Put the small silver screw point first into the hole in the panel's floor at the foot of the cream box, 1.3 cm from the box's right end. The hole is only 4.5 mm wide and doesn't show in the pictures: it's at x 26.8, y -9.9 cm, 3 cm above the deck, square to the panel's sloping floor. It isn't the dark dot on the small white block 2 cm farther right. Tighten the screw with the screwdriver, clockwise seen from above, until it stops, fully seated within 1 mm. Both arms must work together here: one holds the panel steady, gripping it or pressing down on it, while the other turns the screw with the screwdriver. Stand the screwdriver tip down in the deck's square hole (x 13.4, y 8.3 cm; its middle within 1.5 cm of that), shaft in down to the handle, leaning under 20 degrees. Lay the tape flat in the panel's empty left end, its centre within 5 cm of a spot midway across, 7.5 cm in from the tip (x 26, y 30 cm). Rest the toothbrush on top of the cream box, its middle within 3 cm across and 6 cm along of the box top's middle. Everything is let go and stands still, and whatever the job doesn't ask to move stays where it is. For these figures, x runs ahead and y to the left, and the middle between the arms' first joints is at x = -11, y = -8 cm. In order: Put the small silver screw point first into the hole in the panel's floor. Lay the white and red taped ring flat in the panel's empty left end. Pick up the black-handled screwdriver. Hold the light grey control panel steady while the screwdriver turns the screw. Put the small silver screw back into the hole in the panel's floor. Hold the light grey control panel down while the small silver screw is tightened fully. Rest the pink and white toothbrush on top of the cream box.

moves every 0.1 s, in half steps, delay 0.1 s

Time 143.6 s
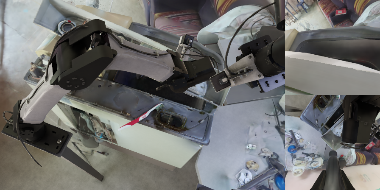C564 R559614317494596529460471587024 L525665365499558582594529481000

L496506499
L498504499
hold
hold
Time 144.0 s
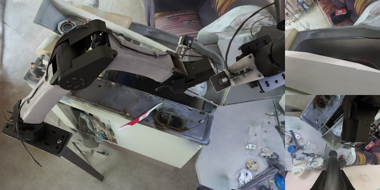C564 R559614317494596529460471587024 L525665365499558582594528481000

L498504499
L498506499499498502500
L498508499
L498508499
L498510499499500504500
L498512499
L498512499
L498512499
L496512499
L496512499
L496510499
L498510499
L498510499
L498510499
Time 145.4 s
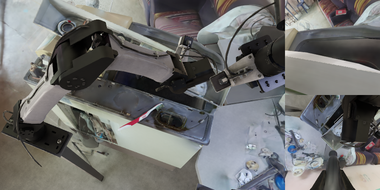C564 R559614317494596529460471587024 L525666365499557582594529481000

L498508499
L498508499
L498508499
L499508498
L499508498
L498508499
L499508498
L499508496
L500510494
L501510489
L501510487499502502500
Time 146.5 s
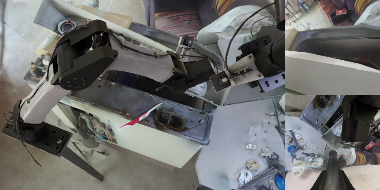C564 R559614317494596529460471587024 L525666365499557582594529481000

L501510487
L501510487
L500510485499504502500
L501510483
L502510479
L502510477499504502500
L503510474499506502500
L504510472497506503500
L504510470497506503500
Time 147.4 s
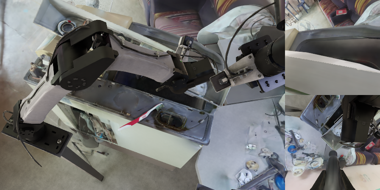C564 R559614317494596529460471587024 L525665365498557582594530481000

L505510467497508503500
L507510467497508503500
L507508467496508501500
L508508471496508499500
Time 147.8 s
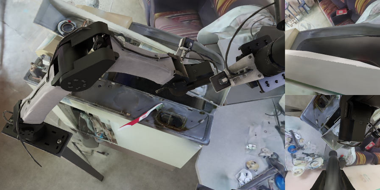C564 R559614317494596529460471587024 L524666363498556582593531481000

L509508473496508499500
L509508473496506499500
L509508473494506500500
L509508473494506500500
L508508475494506500500
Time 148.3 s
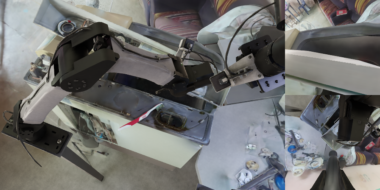C564 R559614317494596529460471587024 L524666363498556583593532481000

L508508477493506498500
L507506481493506498500
L508508483493504496500
L508508485491504496500
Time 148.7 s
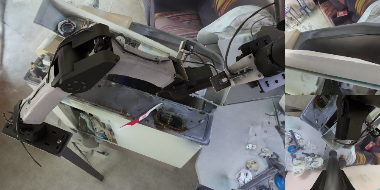C564 R559614317494596529460471587024 L524666362498554584592534481000

L508508485491504496500
L508508485491504496500
L508508485491504496500
L508508485491504496500
L508508485491504496500
L508508485491504496500
L508508485491504496500
L508508485491504496500
L506504490491504496500
L503502495490502494500
L503496495492502494500
L503490495492502492500
L502482493491502490500
L504474491493504490500
L504468484493504490500
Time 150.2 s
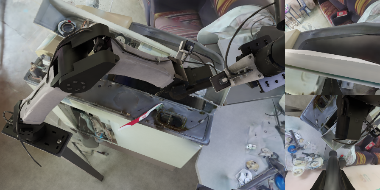C564 R559614317494596529460471587024 L524666362498555584592533480000

L502460479493506490500
L503454474495506491500
L502446470497508490500
L504446478500506492500
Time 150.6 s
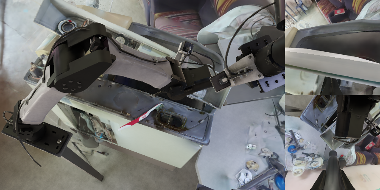C564 R559614317494596529460471587024 L524666359501558582592531477000

L504448486502504491500
L503452497502500493500
L501454502502500493500
L499454502502500493500
